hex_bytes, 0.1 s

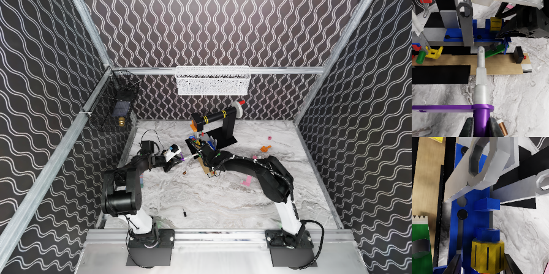R 56 825 525, 11 71 69, 78 -49 38, 40. L -145 794 480, 76 53 37, 43 2 -90, 16. Camera 900, 0 78 63, 100 0 0

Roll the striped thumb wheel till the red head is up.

80A8067F9800800800953800800800800800800FFF
